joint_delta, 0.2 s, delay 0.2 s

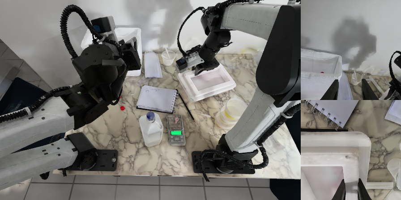R joints 6 103 79 -62 -9 -108, 338 -167 95, 5 16 -99, 91 40 11, 18. L joints -43 50 25 24 -33 -18, 292 83 272, 98 -17 -2, -16 -94 31, 37. Camera -83 6 560, 52 2 -86, 2 -100 -1

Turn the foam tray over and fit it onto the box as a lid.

R481510671352284625497 L500500500500500500501
